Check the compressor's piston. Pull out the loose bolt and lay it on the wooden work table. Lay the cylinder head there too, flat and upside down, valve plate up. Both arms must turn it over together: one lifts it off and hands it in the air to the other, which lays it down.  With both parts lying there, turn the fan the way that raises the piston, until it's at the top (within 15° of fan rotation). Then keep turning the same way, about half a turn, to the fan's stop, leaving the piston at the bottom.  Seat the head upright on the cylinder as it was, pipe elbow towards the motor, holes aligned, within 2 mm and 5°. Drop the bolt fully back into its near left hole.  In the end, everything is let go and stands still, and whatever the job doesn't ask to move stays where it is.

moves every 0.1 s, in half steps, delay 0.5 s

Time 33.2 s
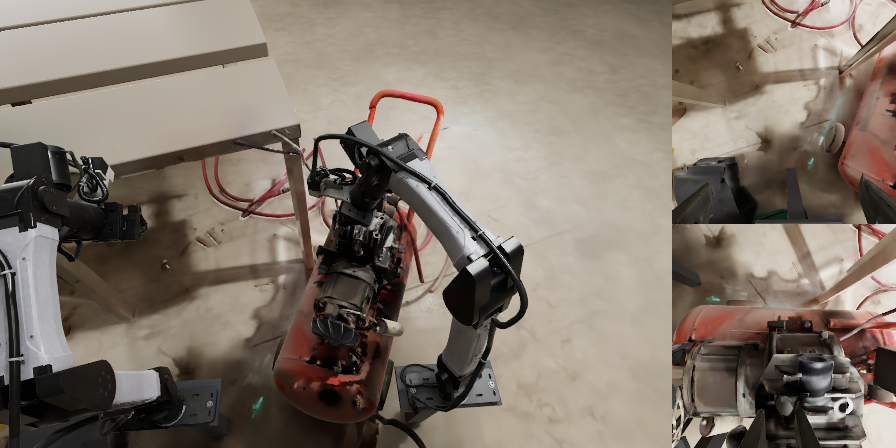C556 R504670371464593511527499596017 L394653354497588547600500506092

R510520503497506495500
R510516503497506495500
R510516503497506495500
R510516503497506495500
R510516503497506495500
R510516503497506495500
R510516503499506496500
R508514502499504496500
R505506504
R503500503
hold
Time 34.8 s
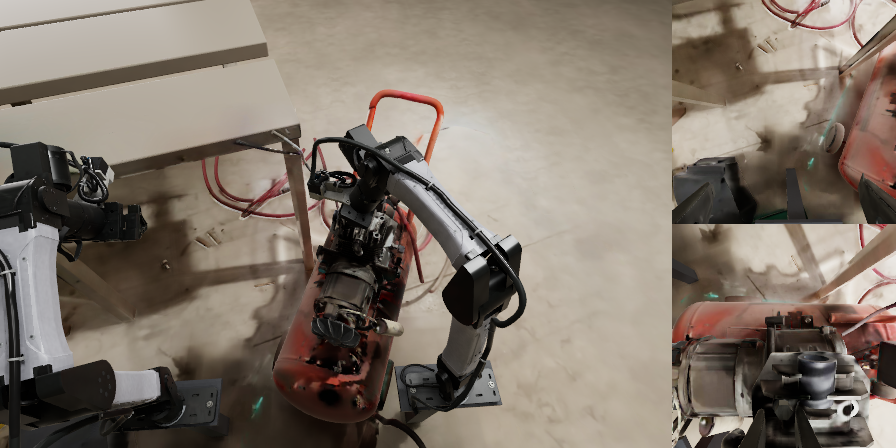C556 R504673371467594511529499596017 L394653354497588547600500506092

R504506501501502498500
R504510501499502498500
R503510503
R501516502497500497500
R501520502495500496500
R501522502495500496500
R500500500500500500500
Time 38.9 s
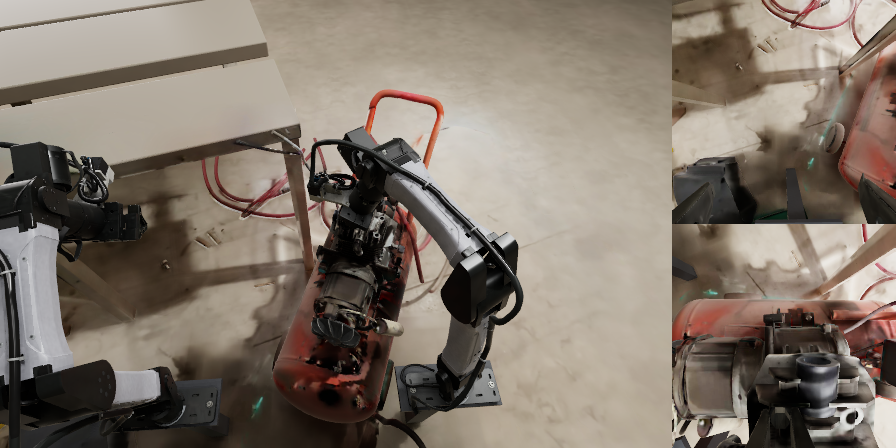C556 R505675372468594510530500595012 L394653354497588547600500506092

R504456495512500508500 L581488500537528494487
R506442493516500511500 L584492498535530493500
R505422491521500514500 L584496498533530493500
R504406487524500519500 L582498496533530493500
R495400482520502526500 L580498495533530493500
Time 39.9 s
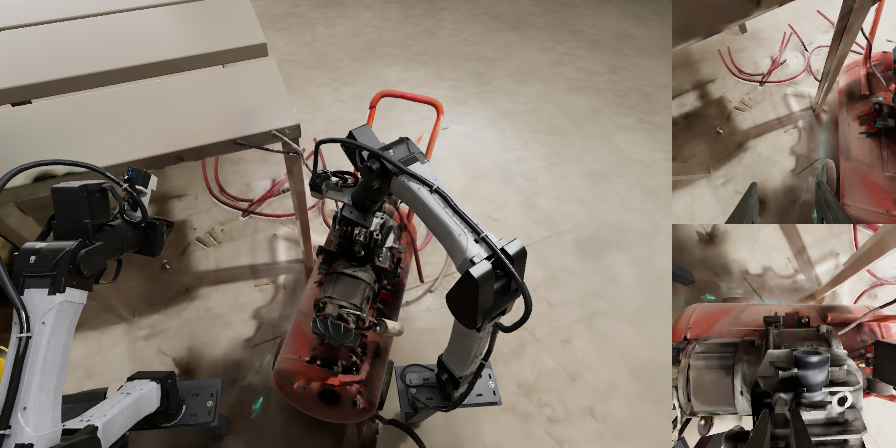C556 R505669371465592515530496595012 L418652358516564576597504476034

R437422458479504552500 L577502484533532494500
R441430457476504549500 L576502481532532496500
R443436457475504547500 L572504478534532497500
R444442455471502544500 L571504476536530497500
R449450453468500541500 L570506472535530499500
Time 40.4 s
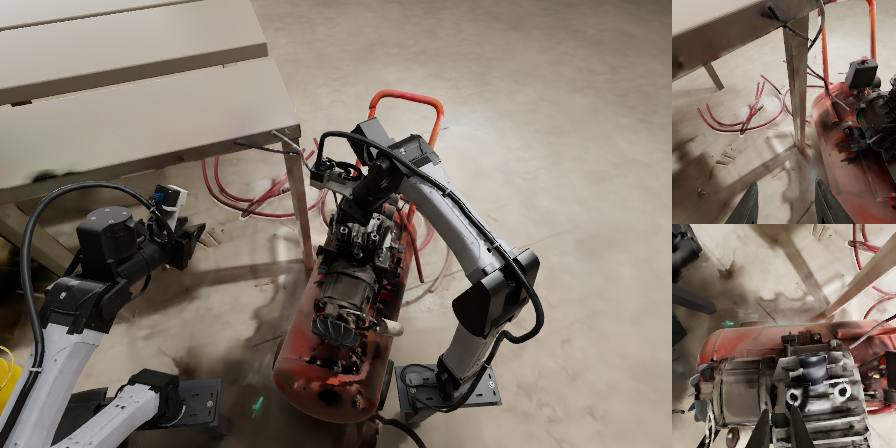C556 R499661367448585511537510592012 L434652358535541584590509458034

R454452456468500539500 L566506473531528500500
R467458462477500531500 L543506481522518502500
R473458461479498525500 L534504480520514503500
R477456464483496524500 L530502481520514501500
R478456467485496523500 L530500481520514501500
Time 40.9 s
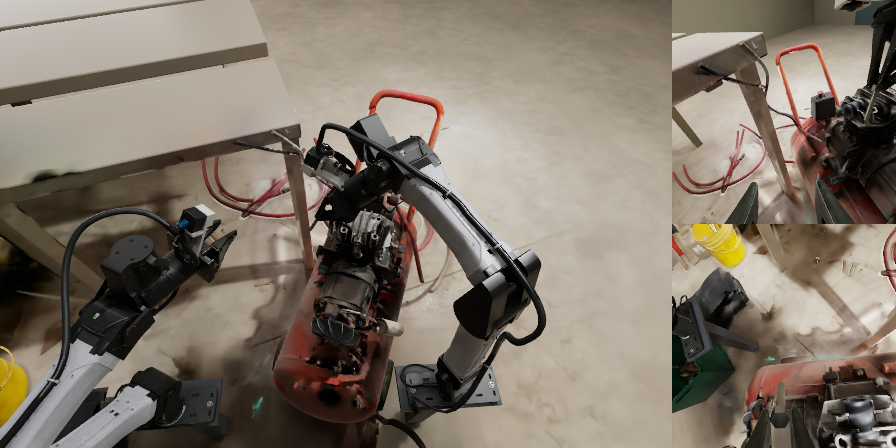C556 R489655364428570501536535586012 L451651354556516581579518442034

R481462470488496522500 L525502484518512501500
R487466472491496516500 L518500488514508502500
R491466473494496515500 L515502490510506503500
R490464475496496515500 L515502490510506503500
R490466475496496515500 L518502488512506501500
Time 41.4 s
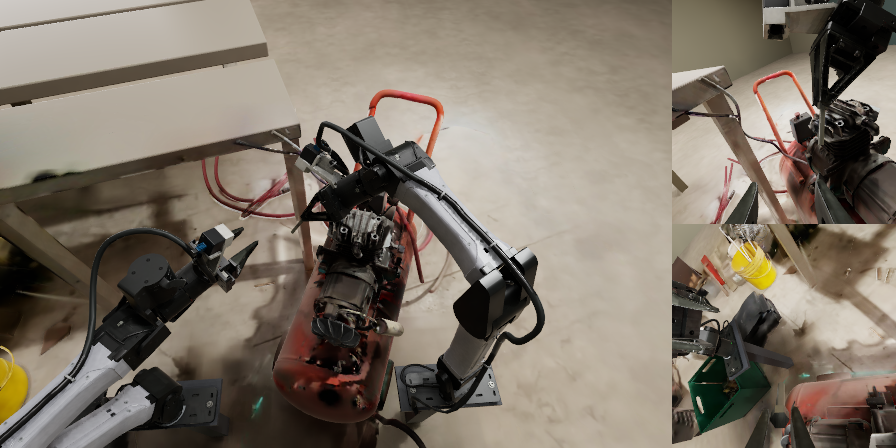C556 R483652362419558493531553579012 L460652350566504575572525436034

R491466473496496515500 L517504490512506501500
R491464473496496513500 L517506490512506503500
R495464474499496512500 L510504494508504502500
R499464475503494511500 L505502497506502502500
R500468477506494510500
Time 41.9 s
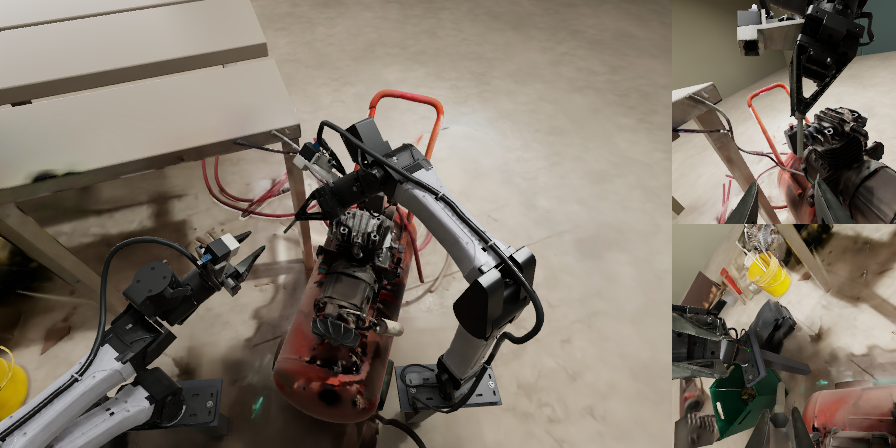C556 R481651361416553489528561574012 L463652348570498572569530434034

R500470477506496508500
R501470480508496508500
R501470480508496508500
R501470480508496508500
R501470480508496508500
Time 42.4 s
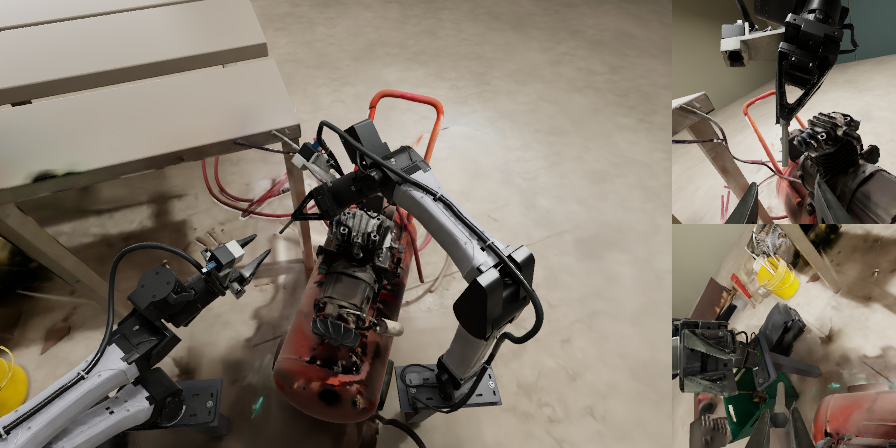C556 R480650360414549487526565571012 L465652347572496570567532433034

R501470480508496508500
R501470480509496507500
R502468478509496507500
R501468480509496507500
R501468480509496507500
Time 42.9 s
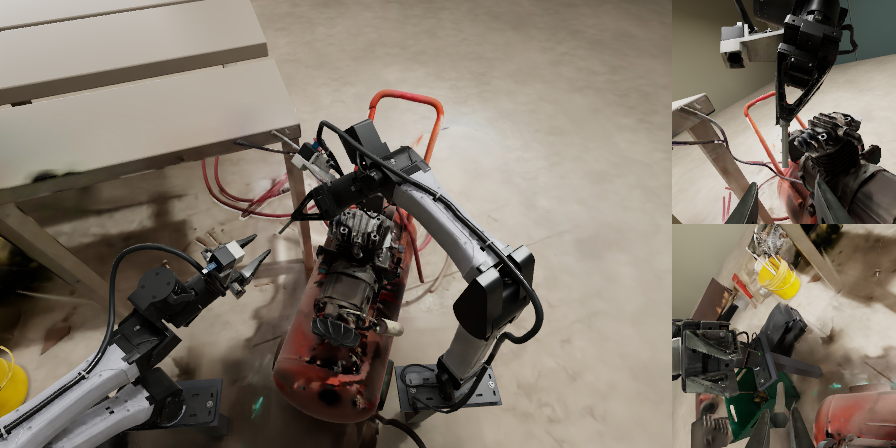C556 R480650360414549487526565571012 L466652347572495570567533433034

R501468480509496507500
R501468480509496507500
R501468480509496507500
R503472482509496507500
R503480488507498506500
R501490496
hold
R498504501
R498504501
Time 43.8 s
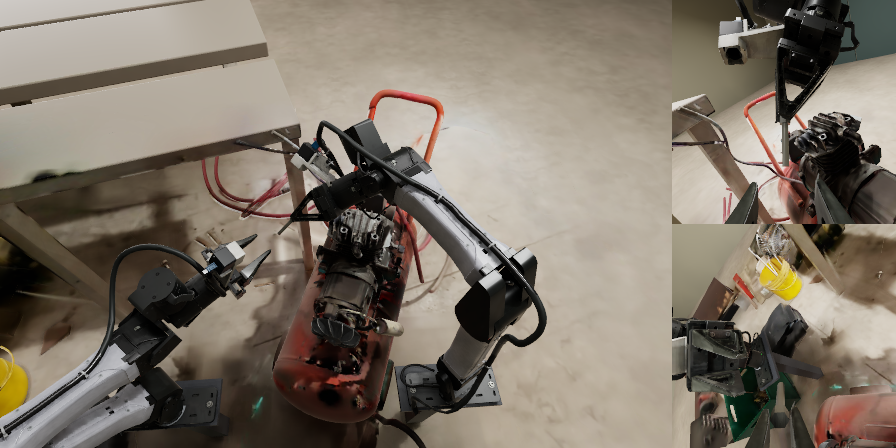C556 R480648358413548487525564573012 L466652347572495569567534433034

R498504501
R498504501
R498504501
R498506499
R500506500
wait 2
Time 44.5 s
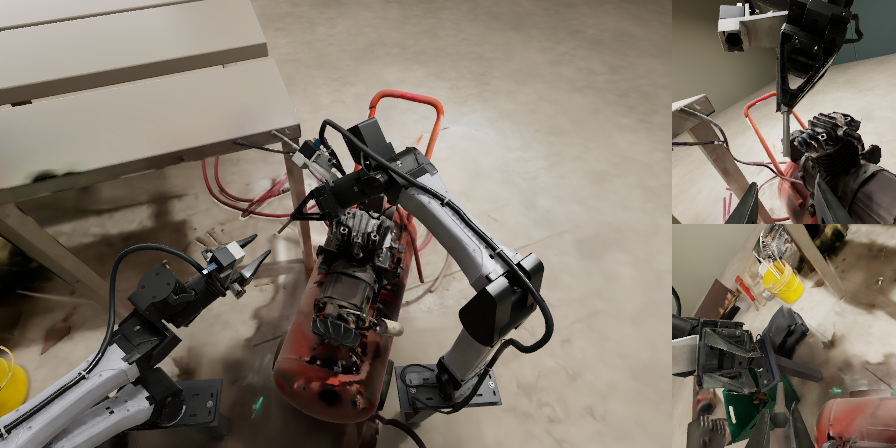C556 R480646358413547488523563574012 L466652347572495569567534433034

hold
L515500514
L526500526
L525500523
L521494522
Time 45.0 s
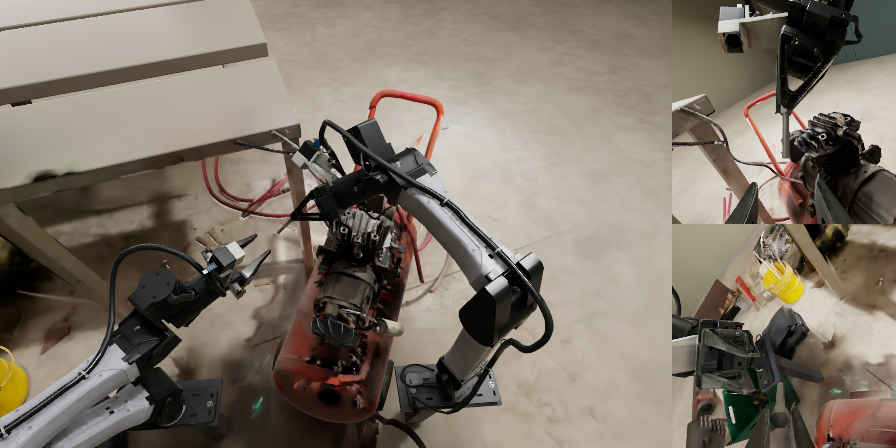C556 R480646358412547487523564574012 L466652347572495569567534433034

L515472521
L514468523505498495500
L514462523505498495500
L514456518508498494500
L512456518508498494495
L512458518505496495495
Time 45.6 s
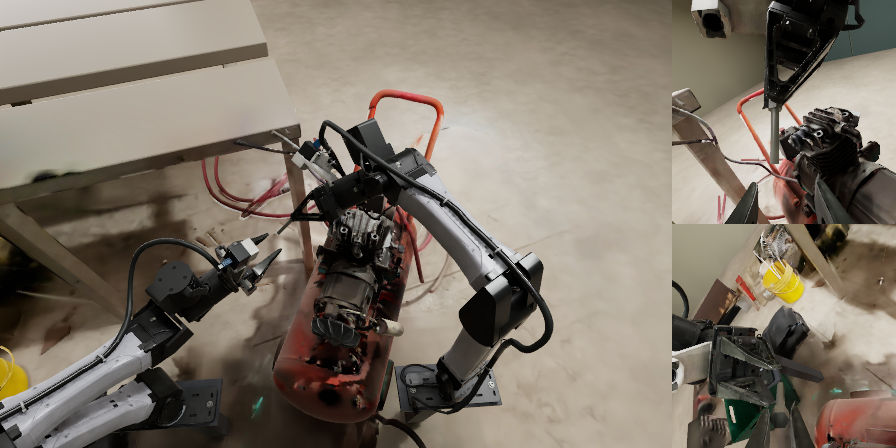C556 R480647358413547487523564573012 L471657351573498568565533431034

L512458518505496495500
L508456515508496494500
L503460511508496494500
L502460509508498494500
L500460508505498495500
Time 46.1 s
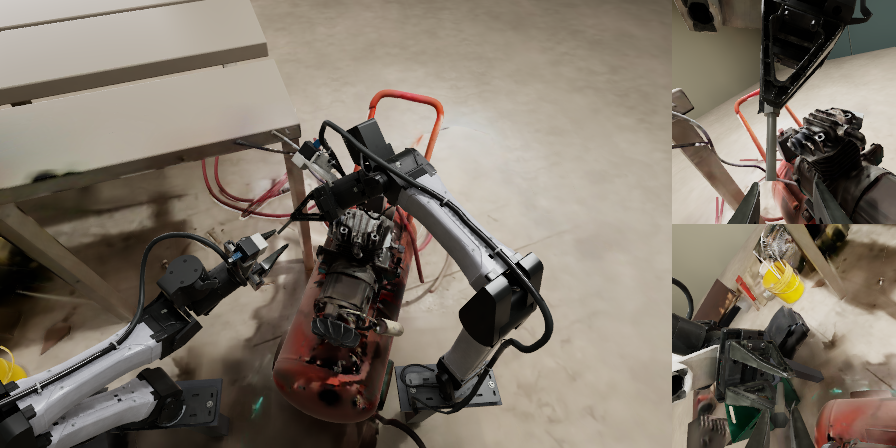C556 R480647358413547487523564574012 L474658354573499568564533431030

L500462508505498495500
L500462506505498495500
L500464506505498495500
L500464506505498495500
L500464506505498495500
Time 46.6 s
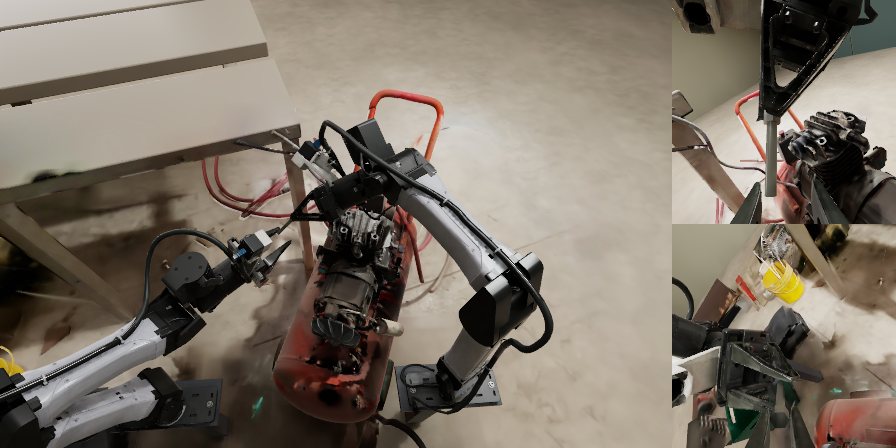C556 R480647358413547487523564574012 L475657355573499568565533431030

L500464506505498495500
L500464506505498495500
L498472506505498497500
L499486504
L497496503
L497498503
hold
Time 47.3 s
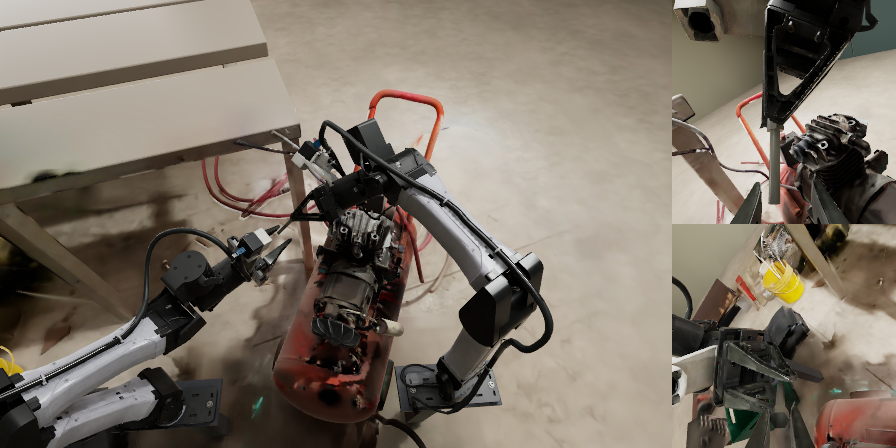C556 R480647358413547487523564574012 L475654355573496568565533432030

hold
L499498502500498500493
L499498502500498500493
L499498502500498500486
L499498502500500500486
L499498502500500500489
L500500500500500500493
L501502498500500500495
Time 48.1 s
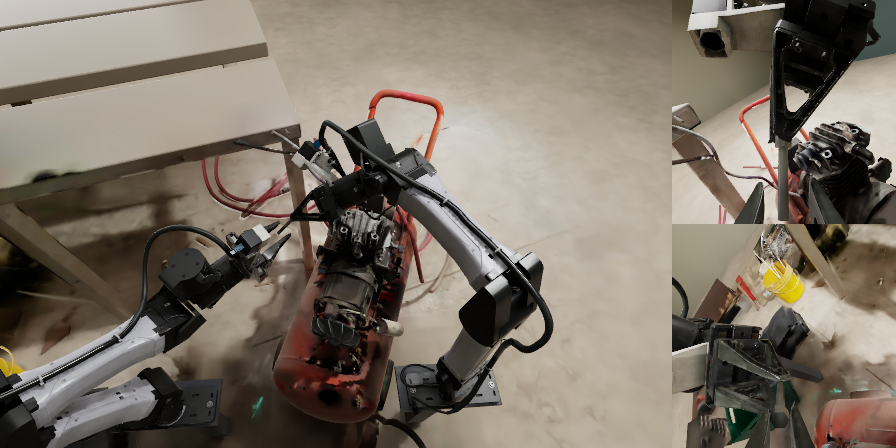C556 R480647358413547487523564574012 L475652355572495569566534433024

L500500500500500500495
L500500500500500500495
hold
hold
hold
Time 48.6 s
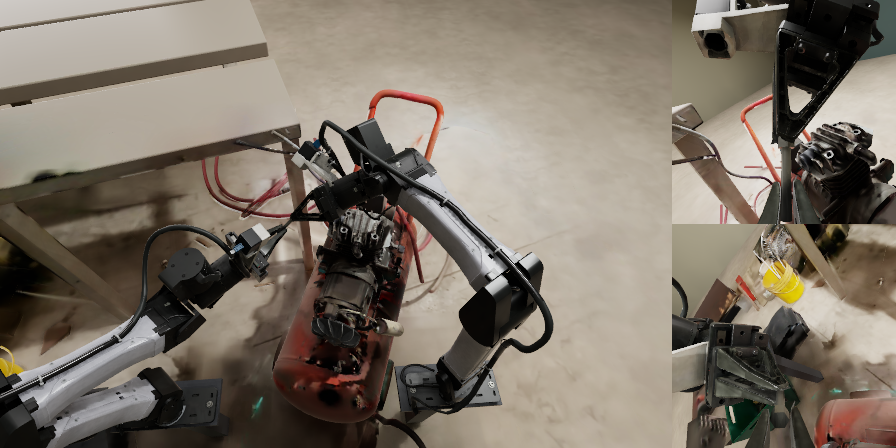C556 R480647358413547487523564574012 L475652356572495569566534433007

hold
hold
R500500500500500500514
R500500500500500500514
R500500500500500500509
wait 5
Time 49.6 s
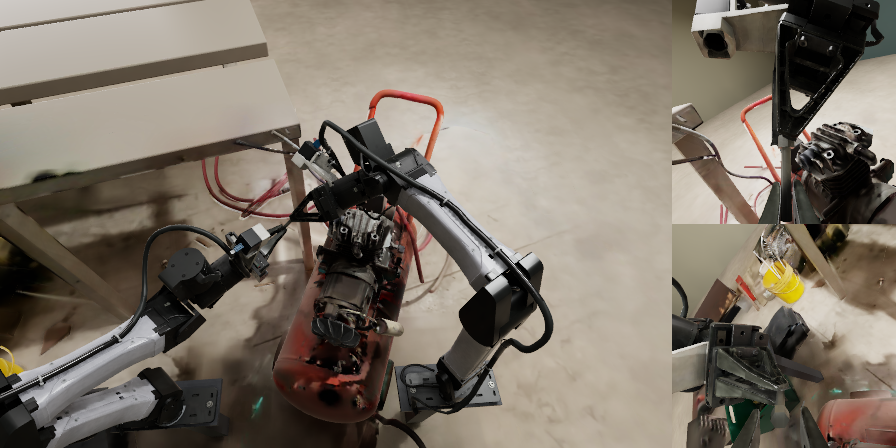C556 R480646358412547487523564574024 L475652356572495569566534433006

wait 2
R522490504499502498513 L497500503
R542480507499504496513 L494498507498498501495
R552474514503512490521 L483488524492492500495
R551464526511520489515 L470474540488486499495
R541476524511526482513 L454458556484478498495
R533486524512532478506 L448456560481476495495
R527492524508532479500 L449458556483476493495
R527498524506536477500 L447462558481476493495
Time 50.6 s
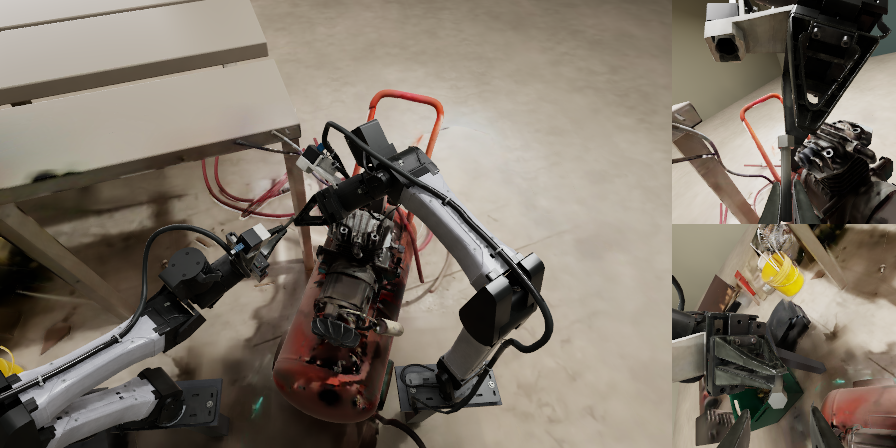C556 R485647357414550486527566570044 L474653356572498570566533433006

R527504524503538476500 L444464559479476494495
R525504521503538476500 L445464555481476495495
R522506517503536476500 L444462553483476493495
R525508515503538476500 L439462554481474493495
R524508517503538476500 L437466555481474495495
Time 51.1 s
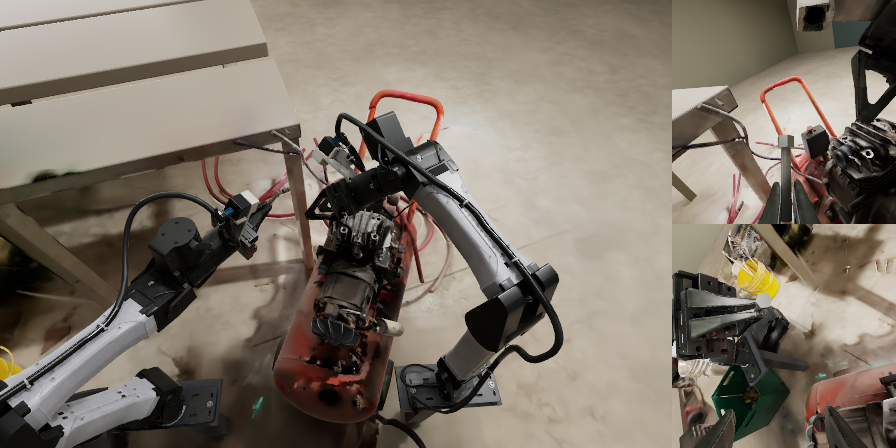C556 R491646360420559501544559568057 L465646368560509579576526440006

R527510516503538476500 L435464557481472493495
R529512516503538476500 L433466556481472493495
R531512517502540478500 L431468556481472493495
R533510517504540478500 L429470555481472495495
R533512515504540476500 L427472554481472495495
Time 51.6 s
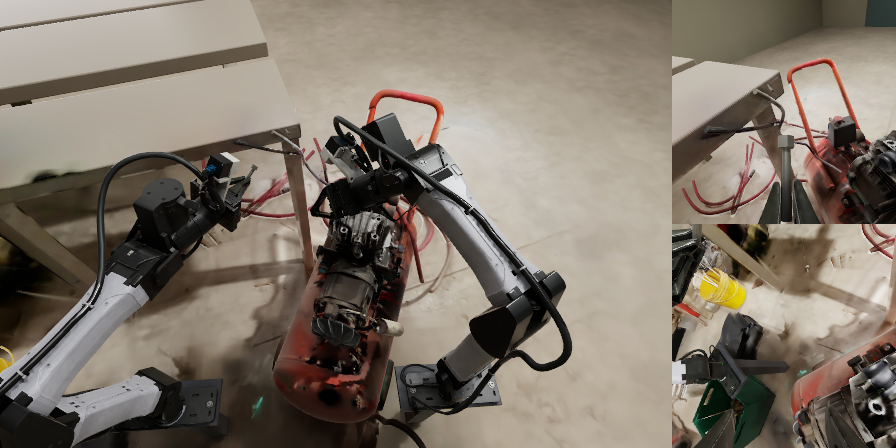C556 R494648363430570517564550558057 L453640379546522586585518450006

R534516513503540476500 L427474554483472493495
R536518514503540476500 L425478552483472493495
R537518516504542476500 L424484551481470493495
R535518516504542476500 L426486550483470493495
R537520515504542476500 L422490549483470493495
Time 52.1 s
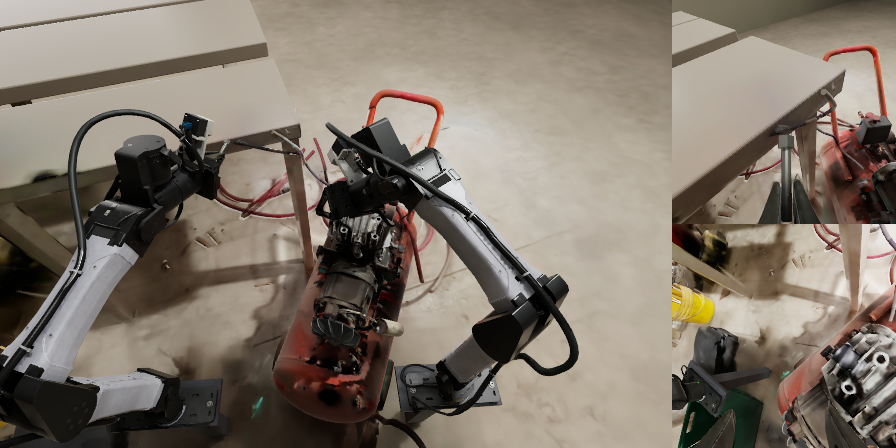C556 R498651365444577530580540545057 L439634390530535589593511465006

R539522515505542474500 L418494548483470493495
R537524516507540475500 L421498547485472494495
R537526516507542475500 L428506542485474494495
R537530516505540474500 L438514535487478496495
R534530518504538476500 L446516529488480497495
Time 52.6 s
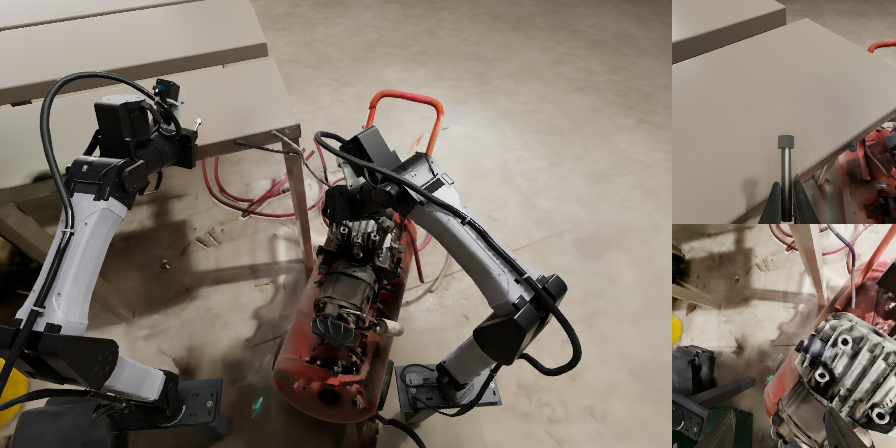C556 R502654366461583540591529529057 L424631400514548587598505481006

R528528518504532478500 L457514521491484495495
R527532516504532478500 L467516516493486496495
R527532514504532476500 L474518511493490496495
R527530514504530476500 L479522509492492498495
R525528513506528479500 L479522509492492498495
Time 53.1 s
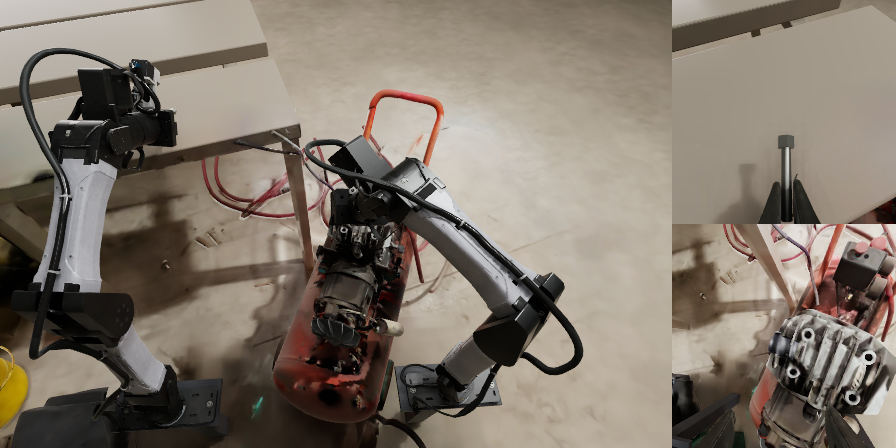C556 R507656367479585549598518511057 L411632407502557582600503496006

R525526513505528481500 L483518508494492498495
R524524511505526481500 L486514506497494497495
R523524513506526479500 L488510505497494497495
R518522511505520481500 L489510503497496497495
R514516510504516485500 L488510505
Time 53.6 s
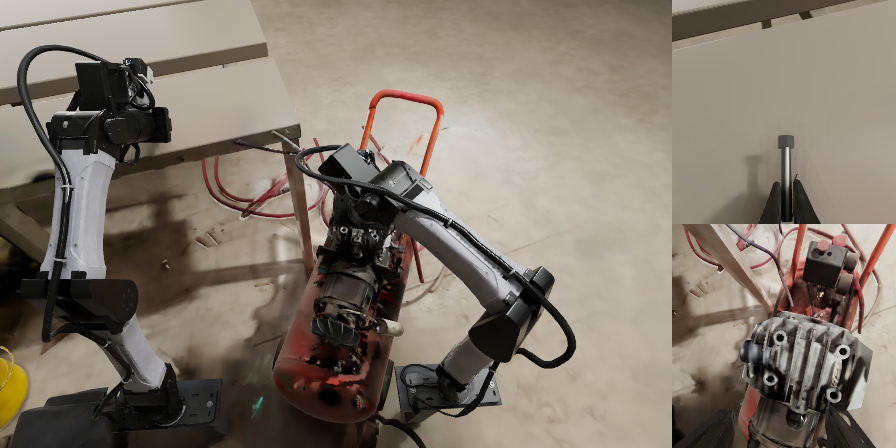C556 R510659368494585552600509498057 L408634409499560580600502500006

R512512508505512489500 L488510505
R509510507503508488500 L490510506
R507510506503506490500 L491512504
R507508506503506490500 L491512504
R507508506503506490500 L491512504
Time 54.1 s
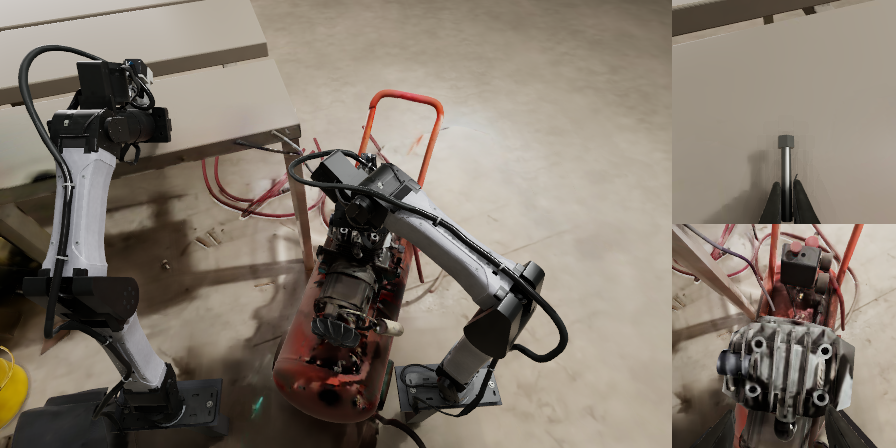C556 R512662368504585553599503487057 L407635409498561579600502501006

R507508506503506490500 L491512504
R507508506503506490500 L491512504
R505508505503506490500 L491512504
R505508505502504492500 L491512504
R503504505504504495500 L491512504
R503502503 L493512504
L497510503
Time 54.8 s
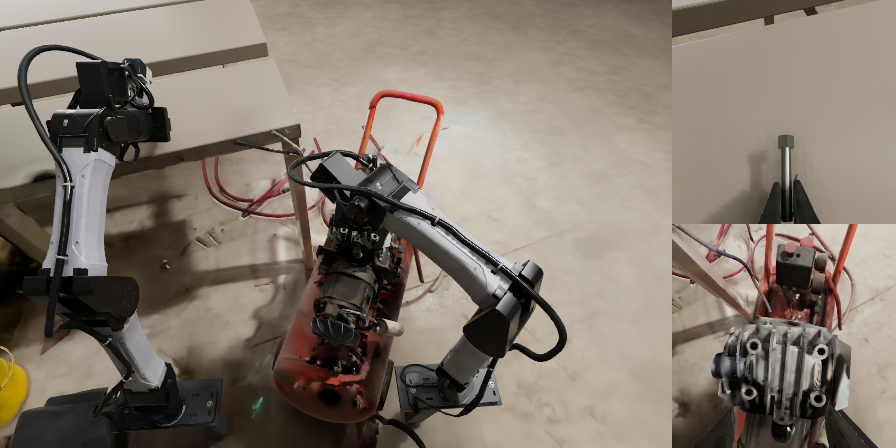C556 R513662368506584553599502486057 L407634409498561579600502501006

L501508502
L502504501
hold
hold
hold
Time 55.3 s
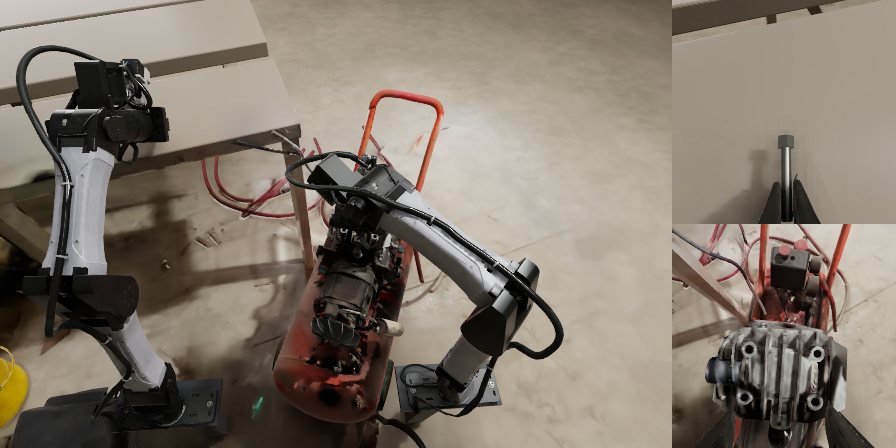C556 R513663369509584554599500484057 L406635410497562579600501503006

L502508499
L502514499496500501495
L501518498
L502520499494500500495
L502526499492500500495
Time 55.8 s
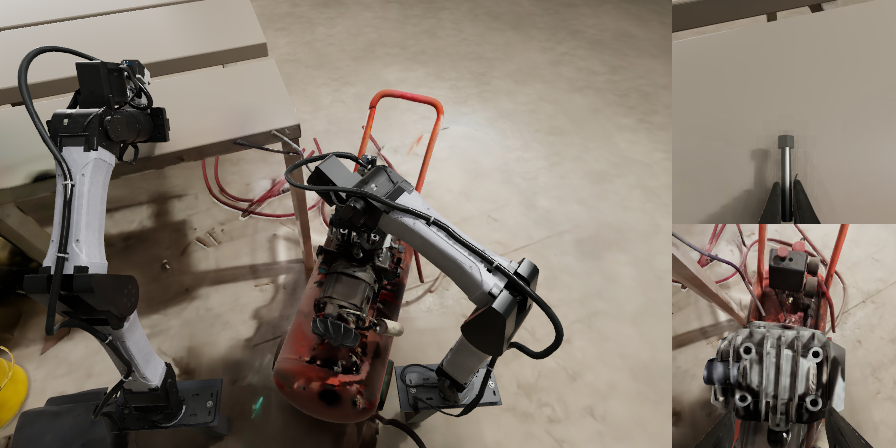C556 R514663369510583555599499483057 L406636410497562579600501503006

L502528499492500500495
L502532501492500500495
L502536501490500499495
L502532499492500500495
L502530499492500500495
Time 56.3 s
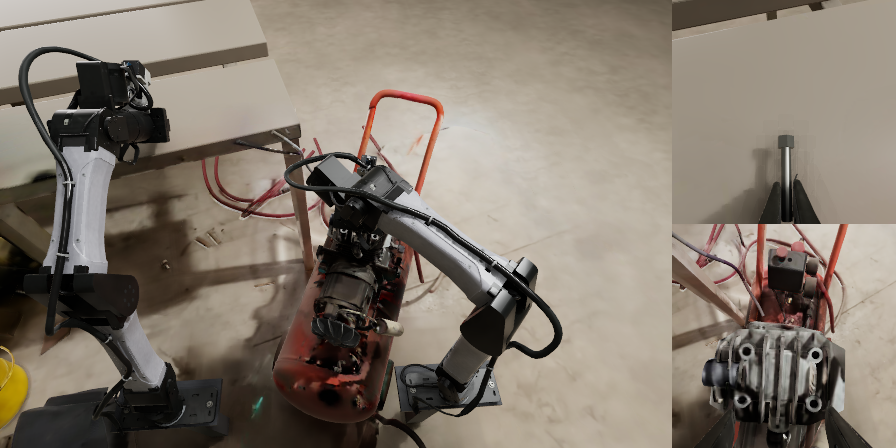C556 R514663369511583555599498483057 L406636410497562578600501503006

L502532499492500500495
L502526501494500500495
L500500500500500500495
hold
hold
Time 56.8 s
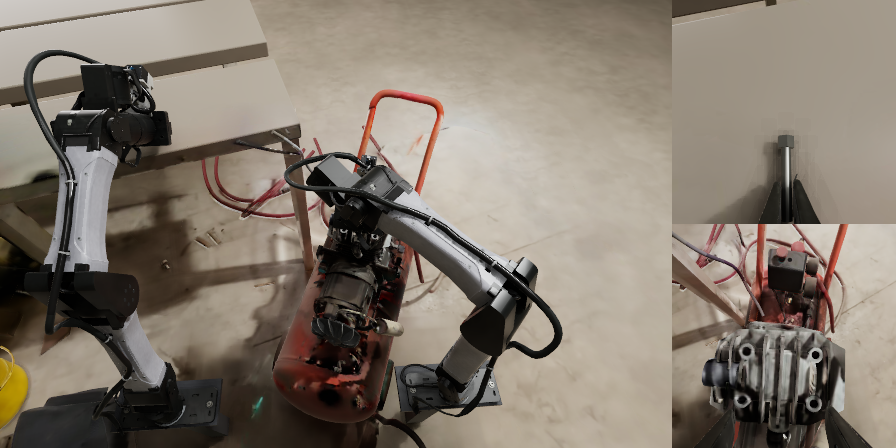C556 R514663369511583555599498483057 L406640410497565576600501503006

hold
L500500500500500500518
L500500500500500500518
L500500500500500500513
hold
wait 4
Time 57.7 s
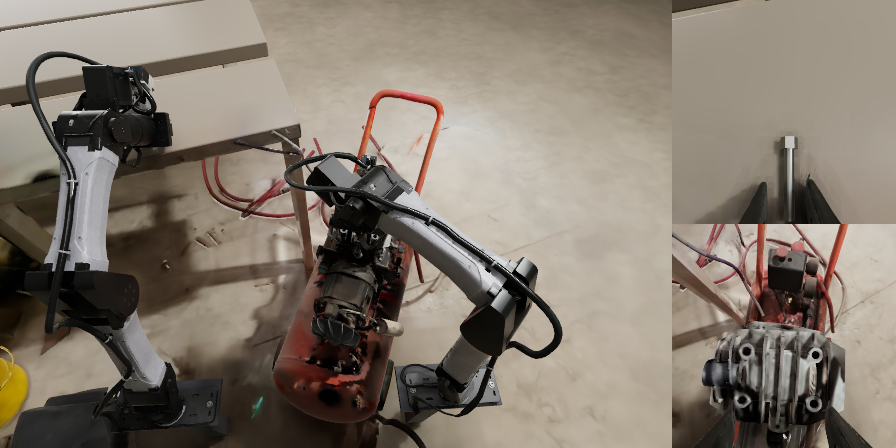C556 R514663369511583555599498483057 L406640410497565576600501503023

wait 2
R501504504498500501500
R500510506
R502514509497502503500
R503516511497504503500
R503516511495504503500
R506516514495506505500
R508516517496506505500
R510516515496506505500
R509516513496506505500
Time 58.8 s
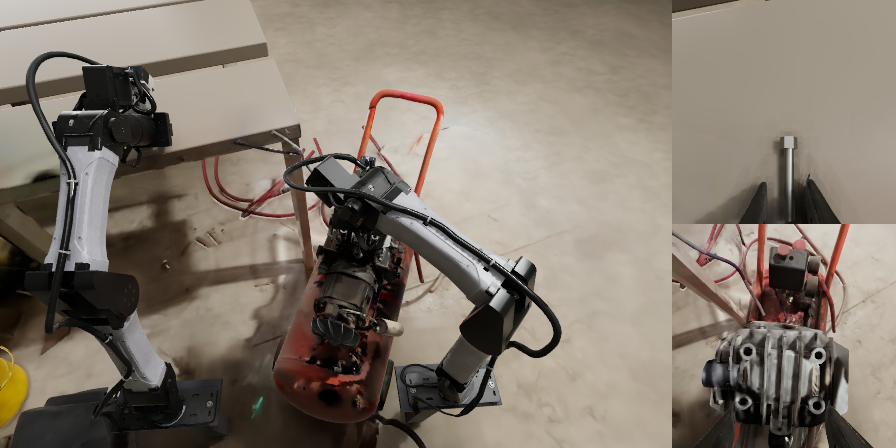C556 R513665369510583554599499484057 L406640410497565576600501503023

R508516515496506505500
R508516515496506505500
R508516515496508505500
R509512513496506505500
R508506510496504505500
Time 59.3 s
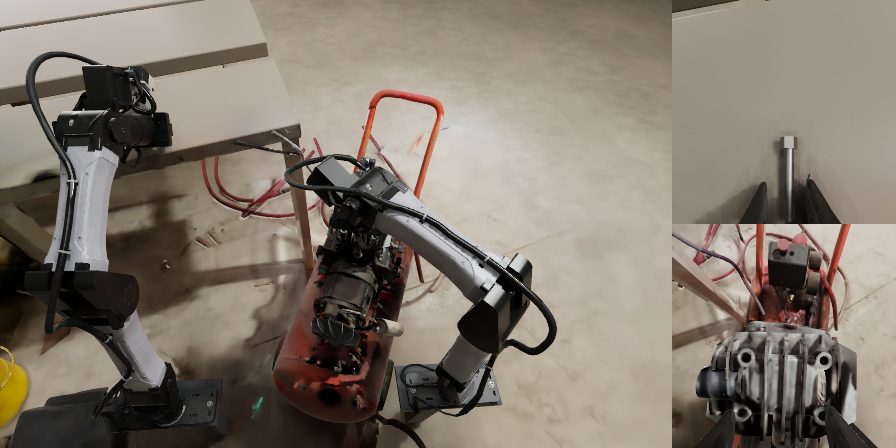C556 R513668371510585552598499482057 L406640410497565576600501503023

R507508506497504503500
R505514505496504501500
R507514506
R505516505496504499500
R505516505494504498500
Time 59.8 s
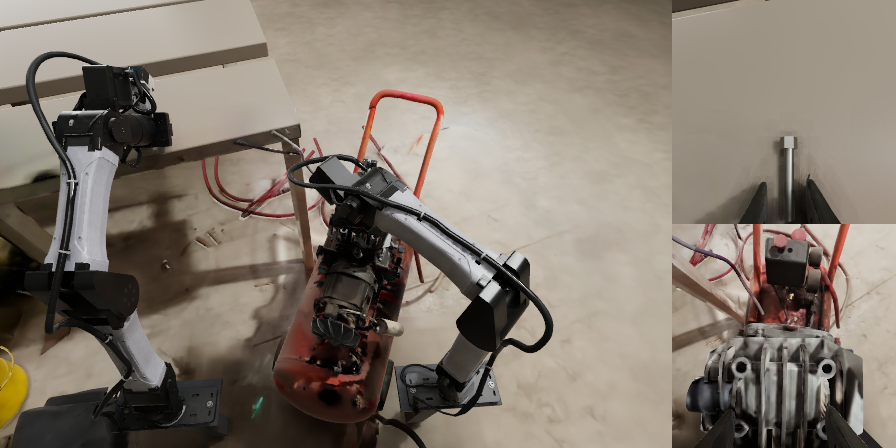C556 R514670373510585551598501480057 L406640410497565576600501503023

R505514505
R507514506
R507514504496502499500
R507516504494502498500
R500500500500500500500
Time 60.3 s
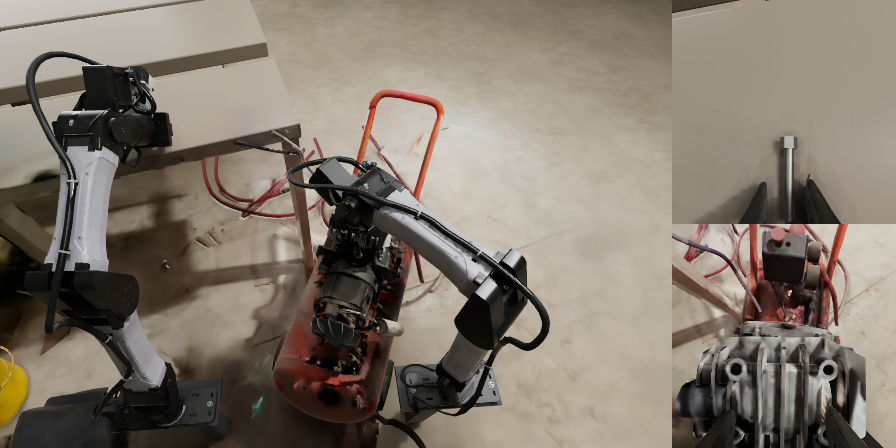C556 R514673373512586549598498479057 L406640410497565576600501503023

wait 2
R503500503
R503500503500502500460
R503500503500502500460
R503500503500502500461
R501502502499500502461
R501502502499500502461
hold
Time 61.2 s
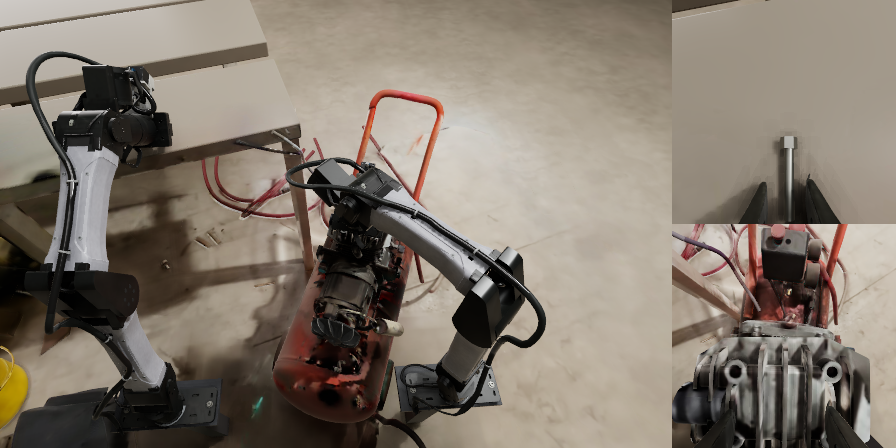C556 R514673373513586549598497479040 L406640410497565576600501503023

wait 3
R504492501501500502490 L501488490
R504484501503502505490 L502476478
R504468499508500508490 L513460460500498492530
R507450498511500511490 L524446451502498484530
R505436495518500517490 L543442441503496474540
R504422495523500523490 L559442437503496466528
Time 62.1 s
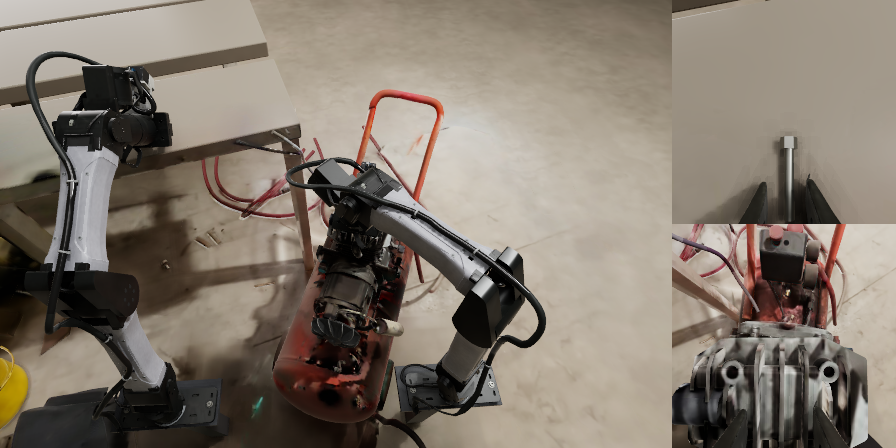C556 R514673373513586549598498479040 L406640409497566575600501503023

R505416495525500523490 L560448442503496468515
R499410498534500528490 L567446438504498464500
R492412498539498532490 L573448431501498459500
R493420494536498527490 L566454435502498463500
R491422489538498529490 L570460436498498462500
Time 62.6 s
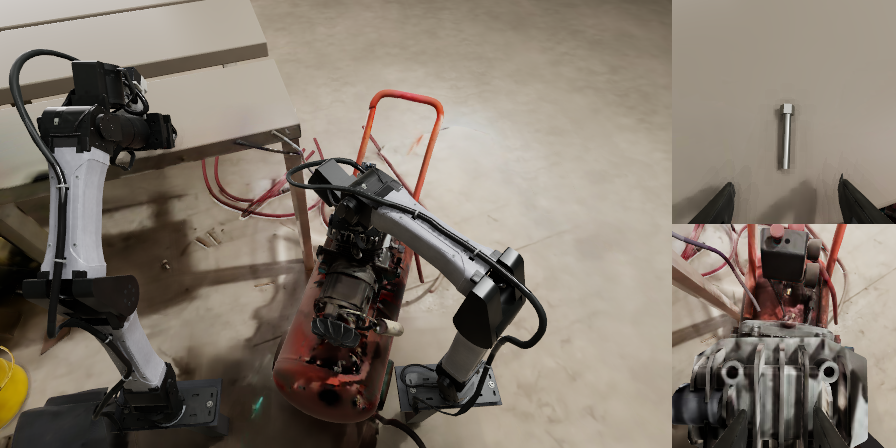C556 R514673372510587549598500479040 L408637401500571570599492508078

R484422491543498533490 L573472431491498458500
R489426493538500527490 L562480442491500466500
R492422492540502530490 L565484443487500463500
R489418493546502536490 L571492437484500460500
R495418495540504530490 L560488448488500468500
